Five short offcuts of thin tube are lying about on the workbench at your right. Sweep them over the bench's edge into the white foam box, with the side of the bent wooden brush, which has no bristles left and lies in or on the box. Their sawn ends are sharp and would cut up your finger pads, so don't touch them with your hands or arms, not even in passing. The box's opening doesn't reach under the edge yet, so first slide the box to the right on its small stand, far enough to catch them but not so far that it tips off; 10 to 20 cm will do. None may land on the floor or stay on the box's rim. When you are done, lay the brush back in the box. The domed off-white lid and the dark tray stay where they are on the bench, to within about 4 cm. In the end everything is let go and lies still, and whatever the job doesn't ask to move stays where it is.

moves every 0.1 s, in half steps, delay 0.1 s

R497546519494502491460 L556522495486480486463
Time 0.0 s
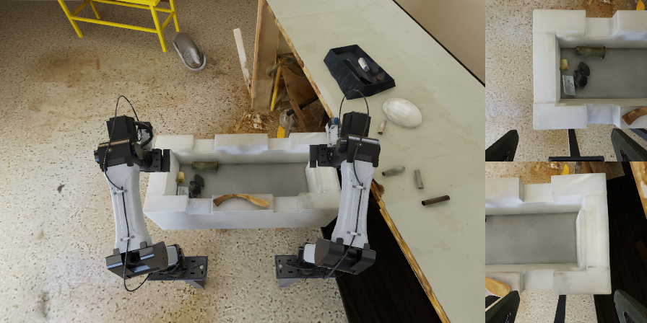C559 R568677360498589546600502500082 L430677355501590543600498502083

R493590537488506481460 L610544490470460473463
R490624545481510475460 L647560486461440466482
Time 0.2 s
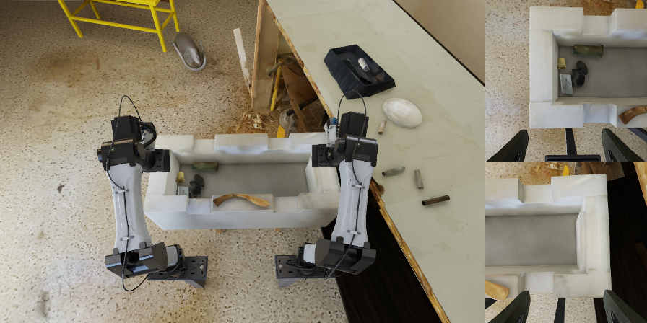C559 R566682363500589545600499501054 L438680354505593537600493504056

R496630545480514471460 L647564486457422468500
R503630540481518469460 L646562482457410472500
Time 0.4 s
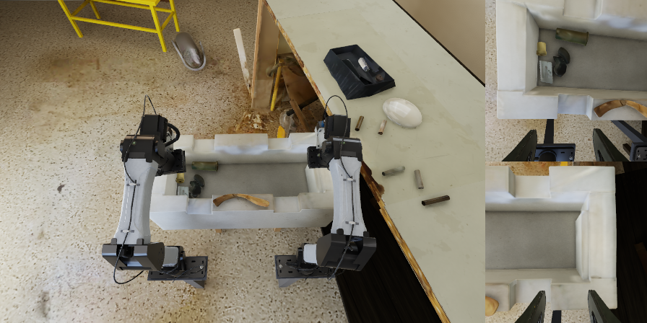C559 R564697369508592539600491500014 L456686353509597523597486521056

R506626536482518466477 L644562479456406477500
R507618529485518463496 L647560475456404481500
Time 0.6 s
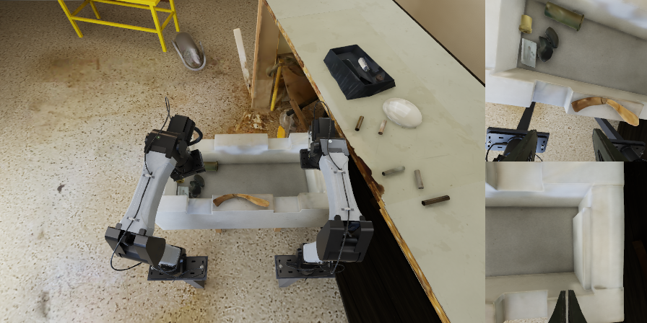C559 R563708372516593534599484499000 L469692351510599513590486541056

R510612524487518462500 L650558472456404481500
R510608520487518462500 L657552472458404480500
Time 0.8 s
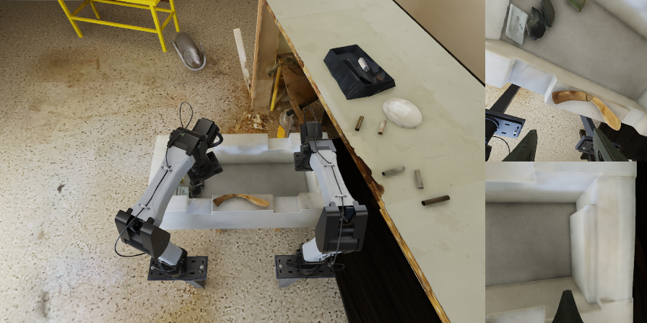C559 R563718375525592529597475497000 L481698348509600502579491560056

R510604520489518461500 L664546473459406480500
R511566511495516472500 L665552477465416482500
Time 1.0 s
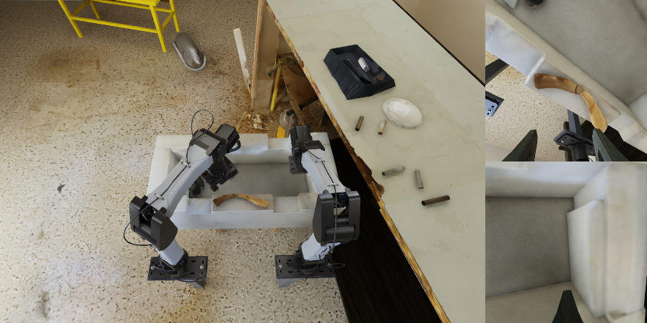C559 R563725376531591526595469496000 L490702346511599496569495573056

R514528503499512481500 L663562478467424483500
R514496503504508490500 L608540485478446487500
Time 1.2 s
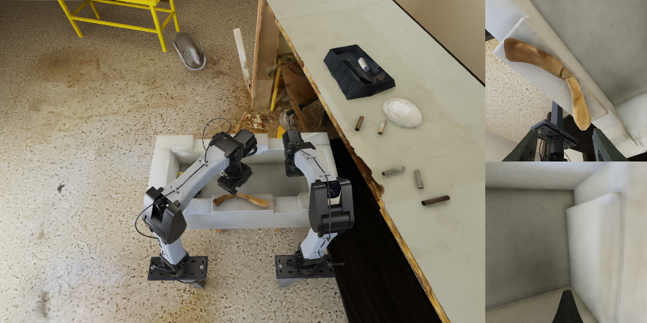C559 R563729376537590522593463494000 L506710344516598490552500585056

R509492507506504493500 L554512489484464493500
R505494507504504494500 L520492496493480494500
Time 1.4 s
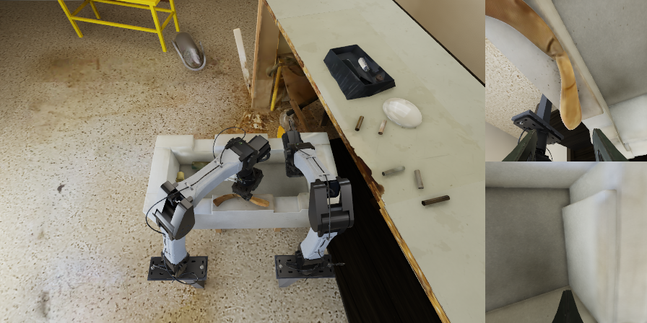C559 R564729376538590522593463494000 L509712343517598488546503589056

R504494505505504496500 L514488503498490494500
R501496504 L512488504500494494500
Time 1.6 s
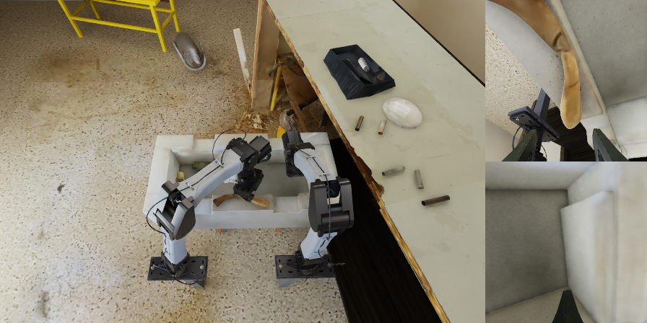C559 R564729376539589523592462492000 L510712342518598488542504591056

R500496504 L512488504501496493500
L510490504
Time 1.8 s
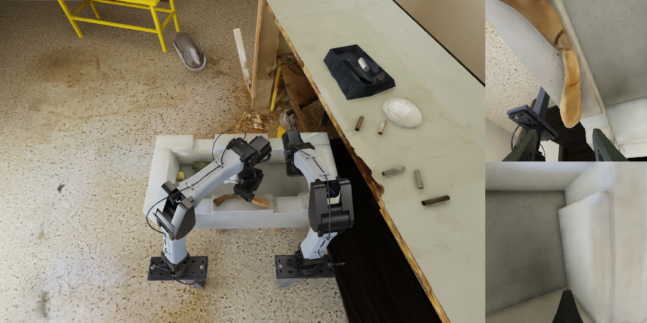C559 R565729376540589523592461491000 L510711342519597488541504591056

L509490505
L505492502
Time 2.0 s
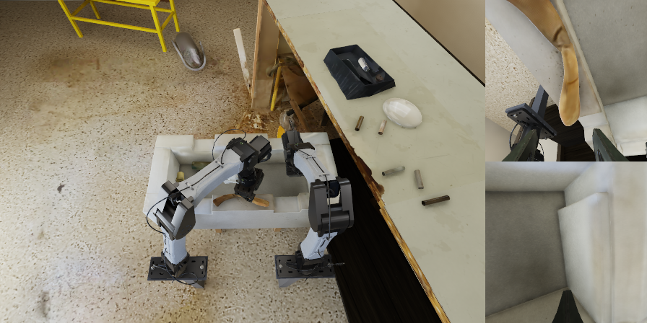C559 R565729376540589523592461491000 L511711343520597488541503591056

L503496501
hold
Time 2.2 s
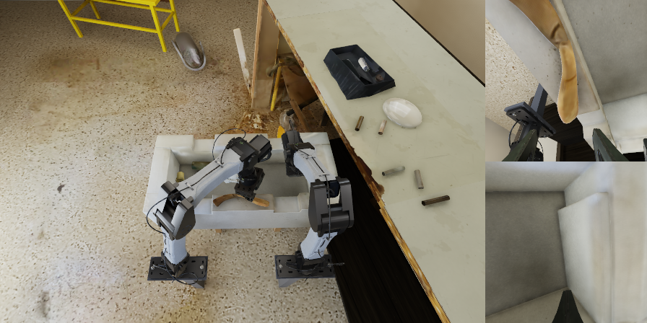C559 R564729376540589523592461491000 L511710343520597488541502591056

hold
hold
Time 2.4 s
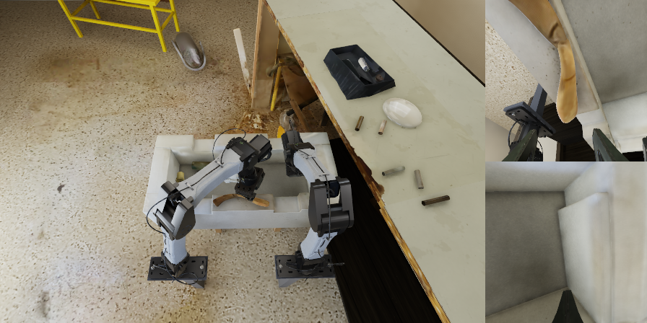C559 R564729376540589523592461491000 L511710343521597488541502591056

hold
R509518501500502489500 L508530499
R520536501500504478500 L516560498500498500500
R530556494497508471500 L513580488496498506500
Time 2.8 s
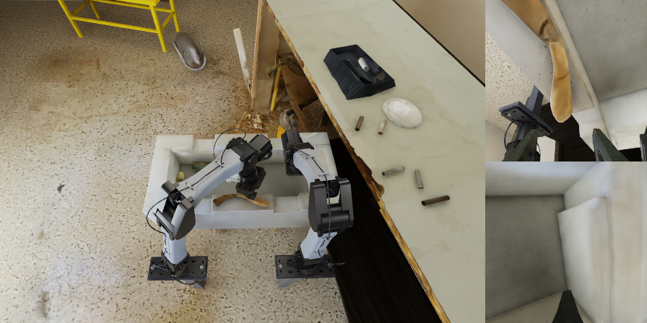C559 R565729379543586526590459489000 L514713345524597492540498591056

R537570481493510466500 L507582480493498509500
R542568481492512464500 L505576481493498509500
